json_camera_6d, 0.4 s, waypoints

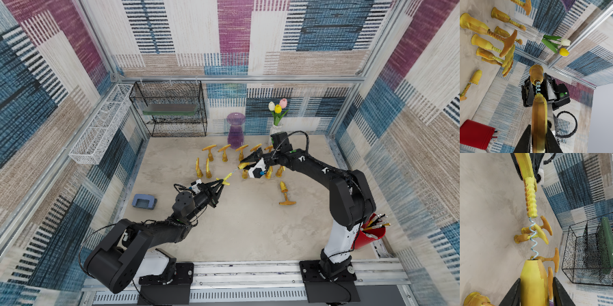R 62 52 846, -91 22 34, -33 -89 -32, 29. L -34 122 792, 69 -55 46, -30 -81 -51, 12. Camera 883, -1 -63 -78
{"right": {"position": [0.062, 0.052, 0.846], "rotation": [-0.236, 0.409, -0.881, -0.332, -0.886, -0.323], "gripper": 0.029}, "left": {"position": [-0.034, 0.122, 0.792], "rotation": [-0.653, -0.210, 0.728, -0.304, -0.807, -0.506], "gripper": 0.012}}

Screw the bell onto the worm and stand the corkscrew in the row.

{"right": {"position": [0.052, 0.058, 0.840], "rotation": [-0.210, 0.414, -0.886, -0.346, -0.879, -0.329], "gripper": 0.000}, "left": {"position": [-0.034, 0.122, 0.792], "rotation": [-0.654, -0.209, 0.727, -0.304, -0.808, -0.505], "gripper": 0.000}}
